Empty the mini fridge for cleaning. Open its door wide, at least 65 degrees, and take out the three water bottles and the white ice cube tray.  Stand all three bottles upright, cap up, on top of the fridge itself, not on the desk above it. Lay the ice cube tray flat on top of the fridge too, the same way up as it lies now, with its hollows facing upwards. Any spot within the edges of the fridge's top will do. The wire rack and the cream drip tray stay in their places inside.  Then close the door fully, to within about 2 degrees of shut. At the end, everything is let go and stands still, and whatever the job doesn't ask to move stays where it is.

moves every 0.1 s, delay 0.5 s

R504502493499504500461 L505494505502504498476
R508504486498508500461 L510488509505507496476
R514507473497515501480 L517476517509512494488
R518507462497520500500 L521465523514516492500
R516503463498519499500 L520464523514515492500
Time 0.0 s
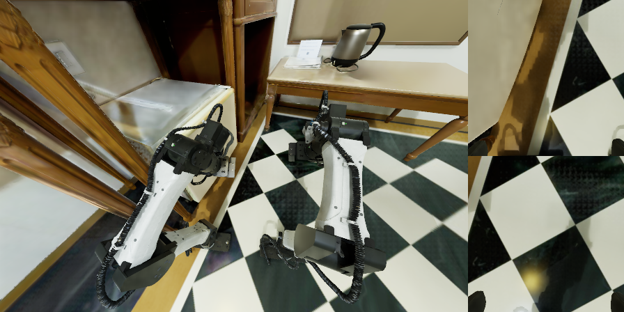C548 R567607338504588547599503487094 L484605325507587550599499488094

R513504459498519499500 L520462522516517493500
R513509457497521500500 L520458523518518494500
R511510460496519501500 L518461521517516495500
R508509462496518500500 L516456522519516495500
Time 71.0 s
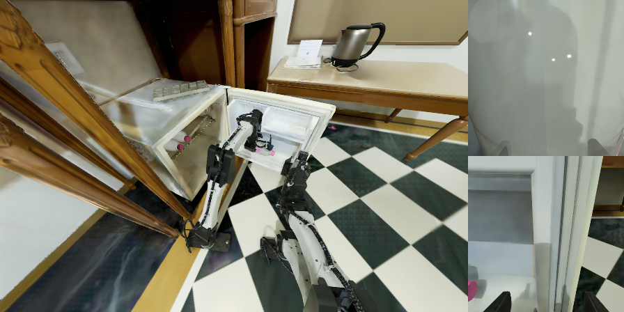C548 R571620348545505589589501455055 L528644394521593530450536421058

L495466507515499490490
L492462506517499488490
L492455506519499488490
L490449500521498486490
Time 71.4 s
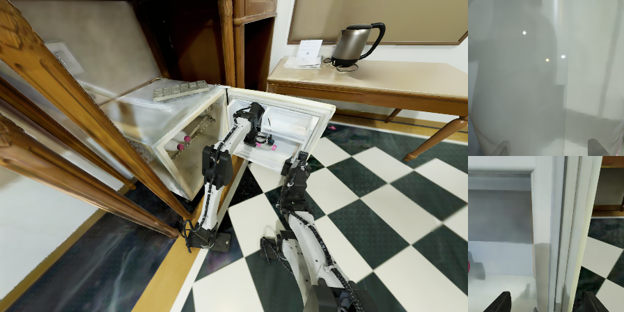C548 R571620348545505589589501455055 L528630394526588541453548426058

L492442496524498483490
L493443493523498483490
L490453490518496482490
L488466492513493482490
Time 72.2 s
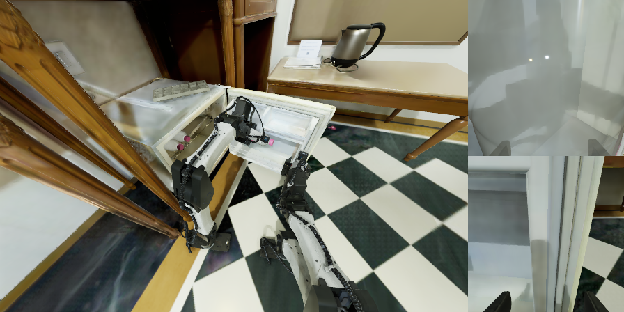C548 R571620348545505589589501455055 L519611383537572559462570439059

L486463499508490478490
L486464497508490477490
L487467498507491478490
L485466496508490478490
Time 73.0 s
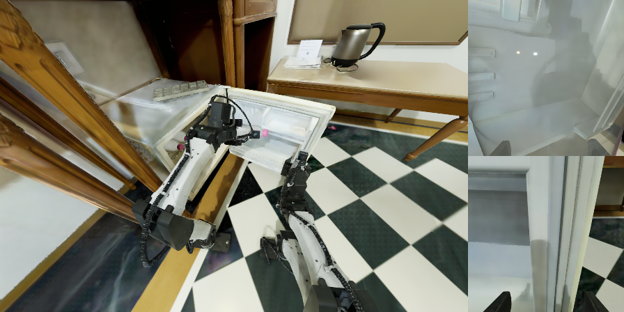C548 R571620348545505589589500455055 L506594370544553572494582443058

R486502498497494501500 L490466511506488480490
R475506500494490501500 L492462517506488480490
R465509502492487502500 L493454520508487480490
R458507502491484502500 L491446521509486480490
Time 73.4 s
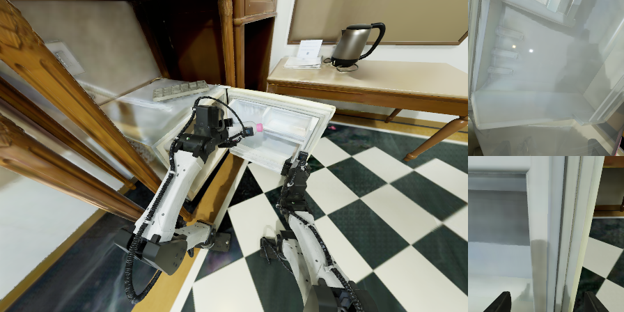C548 R571620348545505589589501455055 L499586362545543578513583446058

R457501499492484502500 L489442521510485480490
R458496497493485502500 L489446522508486480490
R457490495494484502500 L489453523506486479490
R472491496496490502500 L492468525504488484490
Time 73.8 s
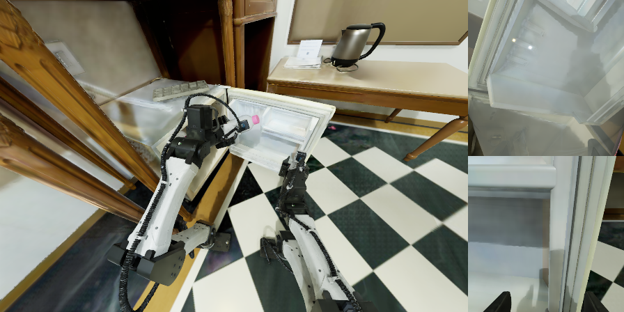C548 R566618347539504592592501461055 L496581360543537582531579447058

R474491493496491502500 L490470523504488484490
R471491490495489502500 L489467522504487483490
R463487487496486503500 L488461521505486481490
R463485483496485503500 L486454520507486479490
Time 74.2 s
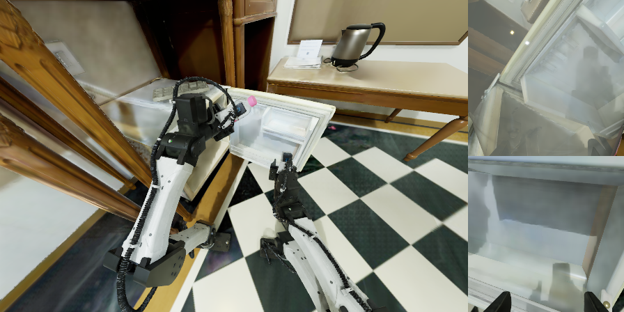C548 R550620346520510597598498480055 L494567359541526587548575455058

R464487480495485502500 L486453518507486478490
R467490480495486501500 L487456517507487478490
R469490477495486501500 L486457517507488477490
R470491474494485500500 L486458517507488477490
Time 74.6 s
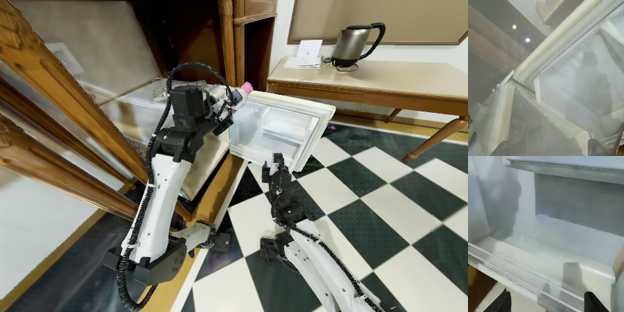C548 R539618344505514599600497495055 L492561359537521590560568459058

R474490474495486500500 L487460518507489478490
R476487472495486501500 L482459521509488477490
R477487470496485501500 L477460524510487477490
R481488473496487501500 L477463526510487479490
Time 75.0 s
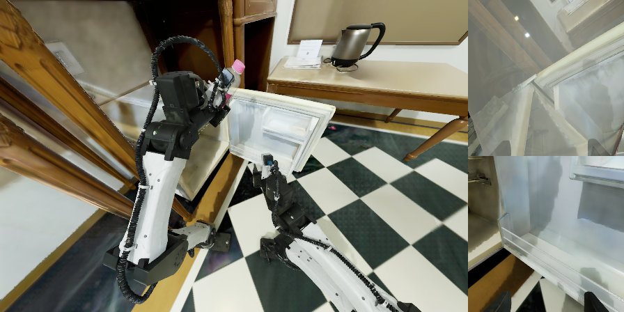C548 R525615338486515598599498515055 L489549358532512594574558467058

R479484477497486503500 L471462530512486478490
R476479482498485504500 L466460531514486477490
R477479486499486504500 L467460529515486479490
R468480493499485503500 L468460528516488480490
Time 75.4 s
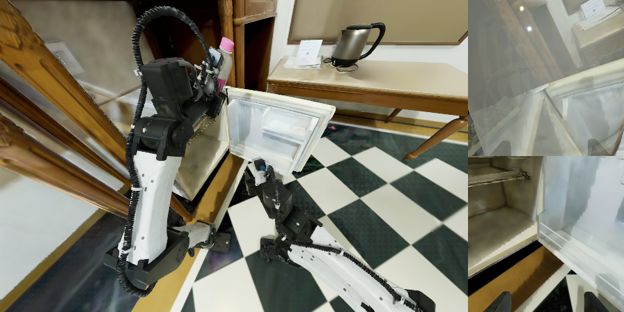C548 R515612329467518593594498534055 L486541357528505596585544473058

R460481500498483502500 L470460527517489481490
R453477505499482503500 L467461528517489481490
R461475504500484504500 L474464525516491485490
R462472507502484505500 L472471528515491486490
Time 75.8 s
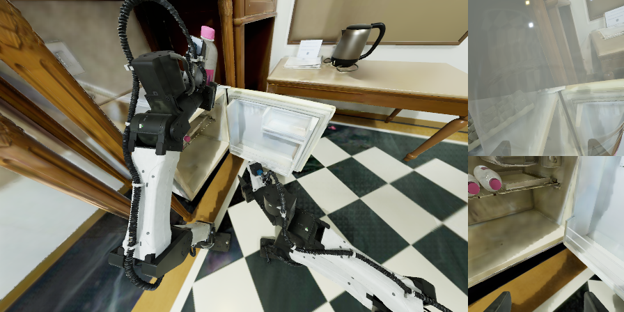C548 R508607321453516587588500548055 L478537360517501599594530484059

R461471511503484506500 L467477531515490487490
R456470515504483506500 L460480535514489487490
R462474512503485505500 L467484534513491490490
R463476513504484505500 L475495535510494492490
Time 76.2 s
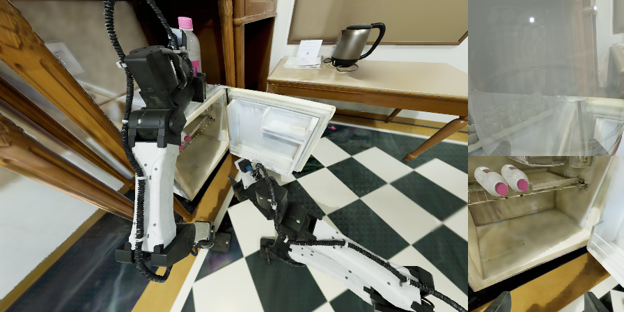C548 R497605322442519579580501559055 L469534364506495600598517495059

R463475515505484505500 L482504535508495495490
R458473520505483506500 L481510535506495496490
R465477514505485505500 L484505530506496497490
R466481515505484505500 L486507527505496497490
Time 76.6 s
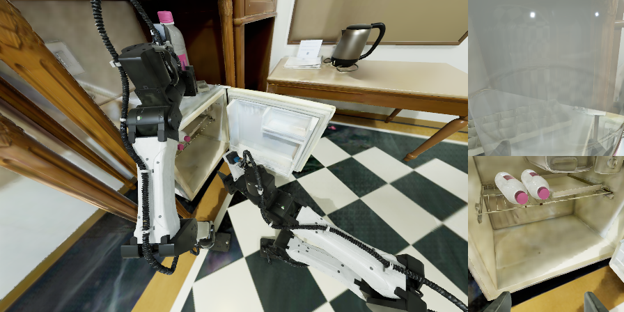C548 R487603326433520571573502568055 L460531367495490599600507506059

R466483519505483506500 L490510526504497497490
R461484526506481506500 L492519528501498498490
R469486519505484505500 L492514524502498498490
R475489516504486504500 L493507521503498498490
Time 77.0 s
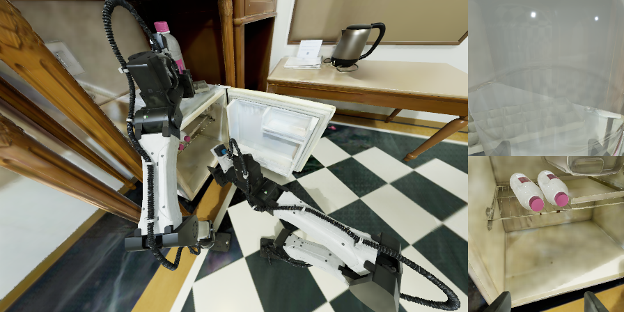C548 R476603332425520563564502577055 L456537372491493599599503510059

R480489515504488504500 L493502518504498498490
R482492520504490504500 L493502518504497498490
R484498519502492502500 L492505519503497498490
R487498516502492502500 L492506519503497499490
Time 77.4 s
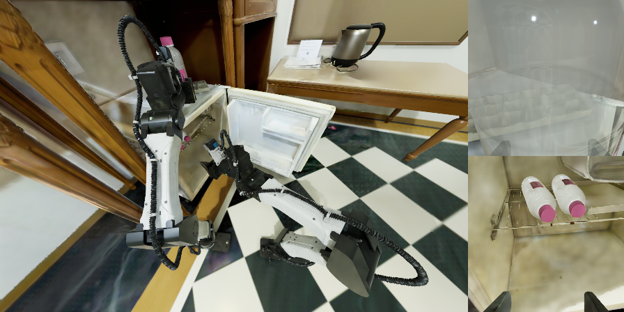C548 R467604340417519553554503584055 L454545376490499599599502510059

R488494513502493502500 L492507519502497499490
R491491511503494503500 L492507519502497499490
R493493510502496502500 L492508519502497498490
R494495510501496502500 L492509519501497498490
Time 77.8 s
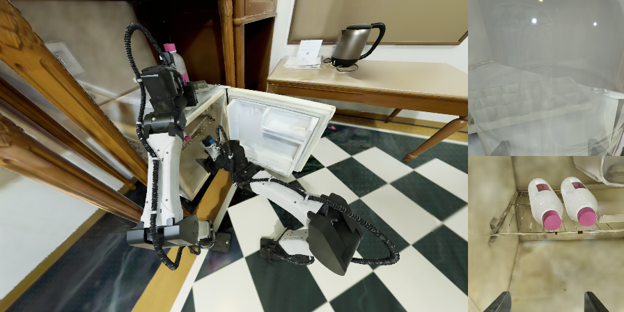C548 R462606345413517546547502588055 L454547377490502599599502510059

R495496512500497501500 L492510519501497498490
R495497513 L492511519501497499490
R495497512 L492512519501497499490
R495497509 L492512519500497499490
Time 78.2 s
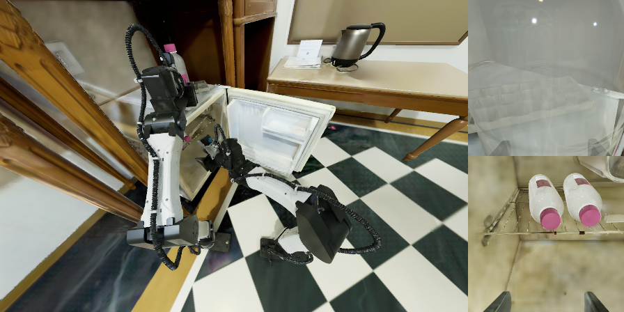C548 R459608348411517543544502590055 L454548377490502599599502510059

R496495508 L492511520500497498490
R496493507501498502500 L492511520500497498490
R496492507501498502500 L492511520500497498490
R497493506 L492511520500497499490
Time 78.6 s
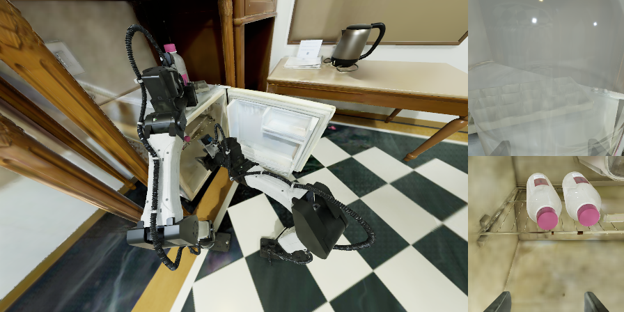C548 R459609349411517543544503590055 L454548377490501599599501510059

R496494506 L492511520500497499490
R497494506 L492511520500497498490
R497494506 L492511520500497498490
R497494506 L492511520500497499490
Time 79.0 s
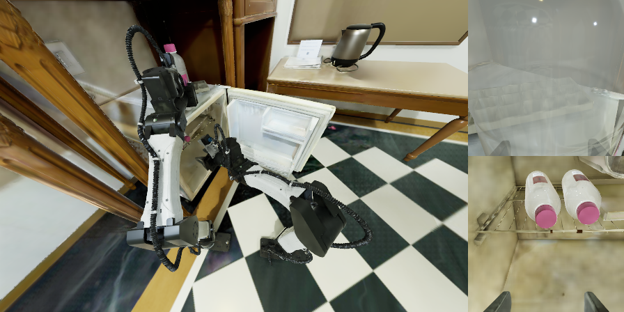C548 R458610350411518542544503590055 L454548377490501599599501510059

R497494506 L492511520500497499490
R497494506 L492511519500497498490
R497494506 L492512520500497499490
R497495505 L492511520500497499490
R498497503 L492511520500497498490
R498499501 L492511519500497498490
L492511520500497499490
L492511520500497499490
L492511520500497499490
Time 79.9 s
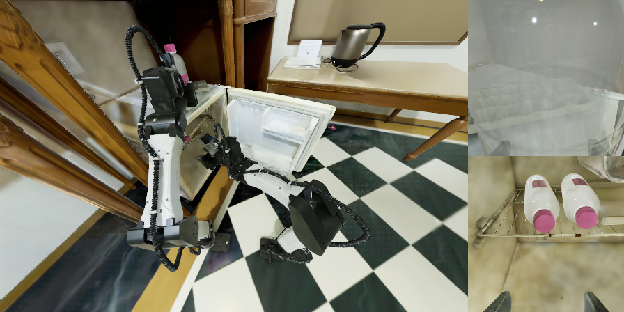C548 R458608351411516542543502590055 L454548377490501599599501510059

L492511520500497499490
L492511520500497498490
L492511519500497498490
L493511517
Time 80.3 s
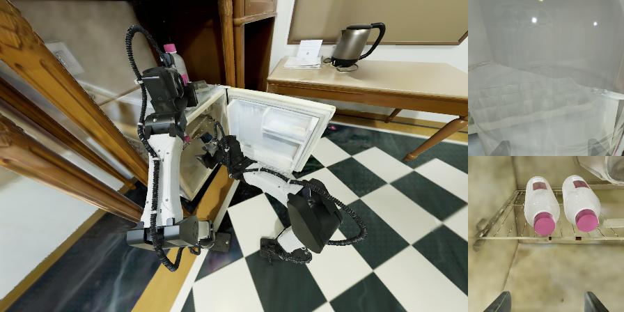C548 R458608351410516541542503591055 L454548377490501599599501510059

L494511515
L494511515
L494511514
L494511514498498499490
R497499508 L494512514497498499529
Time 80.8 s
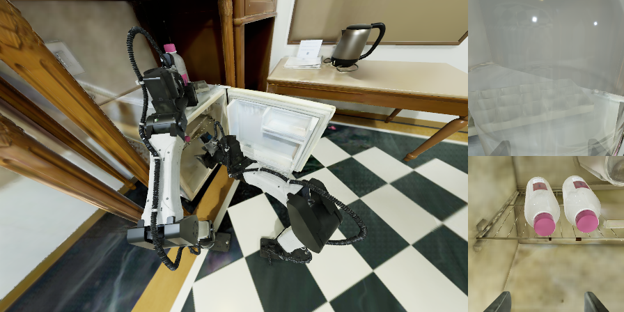C548 R457608352410516541542503591055 L454548378490500599599501510059

R494498516500502499500 L495513513497498499529
R489498528499504499500 L496516511495499499525
R487500535499505499500 L497522509492499499500
R488503535498506498500 L497525508491499499500
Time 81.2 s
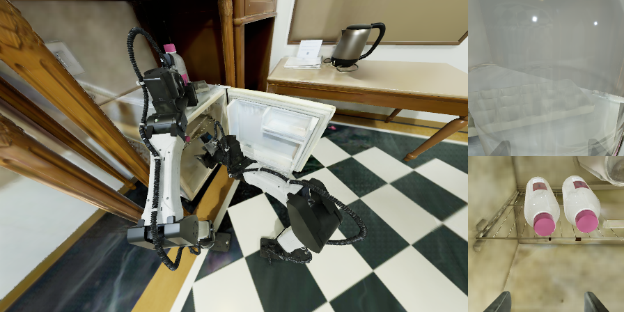C548 R457608352410516541542503591055 L454548378490499599599500510059

R486508535497506497500 L498525497489499499500
R484509535496507497500 L500526485488499499500
R489510526496506497500 L500526486488499499500
R487513520495505496500 L504523478489500501508
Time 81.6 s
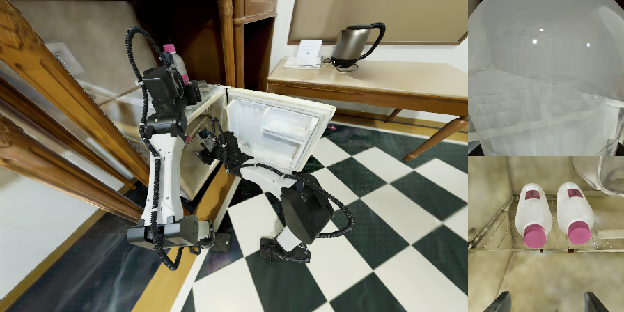C548 R454605357410514542542502591055 L454546378490497599599500510086

R484514515495504496500 L507524476488501504508
R483511513495504497500 L507529482486501504505
R484514511495504497500 L512524484487503508500
R484508506496503498500 L516521490487505509500
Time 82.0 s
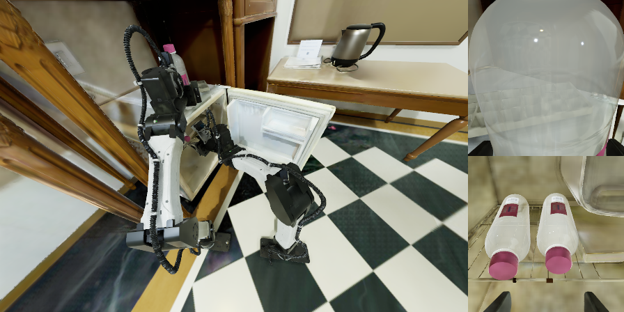C548 R448604368411512544545500589055 L454545375490497599599500510086

R484507504497502498500 L518519493487506510500
R487510504496502497500 L517514493489506510500
R490510503496502497500 L514513495491505508500
R492510501496502498500 L513512496492505506500
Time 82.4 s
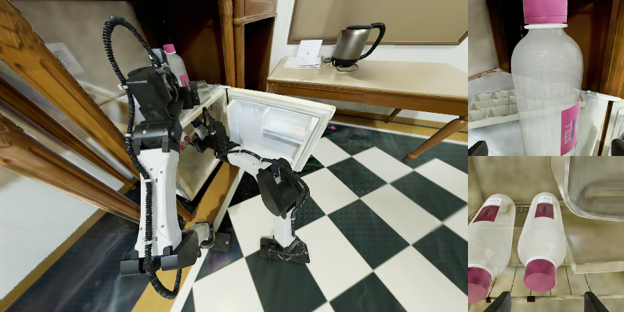C548 R444605375412514546547501588055 L456542364490495599599503510094

R494510499496502498500 L511512498492504505500
R494510499497502498500 L510512500492504504500
R495510499497502498500 L510512500493503504500
R495510499497502498500 L509513501493503503500
